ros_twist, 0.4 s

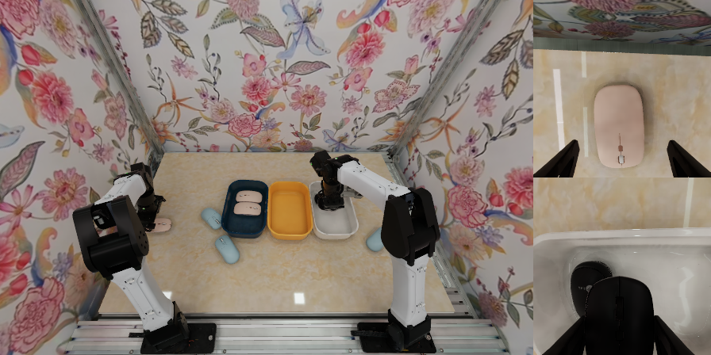R 419 -192 81, 17 -25 -95, -98 0 -18, 58. L 357 486 57, 1 26 -96, 100 4 2, 81. Camera -53 62 793, 64 -1 -77, 0 -100 0

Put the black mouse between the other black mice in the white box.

right_twist: {linear: {x: -0.033, y: -0.015, z: -0.087}, angular: {x: -0.05, y: 0.13, z: 0.00}}
right_gripper: {position: 0.018}
left_twist: {linear: {x: -0.015, y: -0.008, z: -0.067}, angular: {x: -0.03, y: 0.09, z: 0.06}}
left_gripper: {position: 0.081}
